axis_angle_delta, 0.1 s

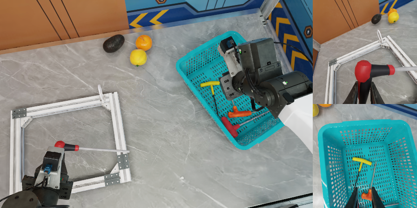R 414 -261 176, 55 -2 -83, 21 -97 15, 20. L 284 229 180, 87 -14 -47, -31 -90 -31, 20. Camera 160 7 774, 34 -8 -94, -20 -98 1

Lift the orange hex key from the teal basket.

right position: -0.2 -1.6 -2.1; rotation: 0.19 0.96 -0.22 10.3; gripper: 2.1
left position: -1.7 1.8 -2.4; rotation: -0.54 0.83 0.13 8.2; gripper: 0.0
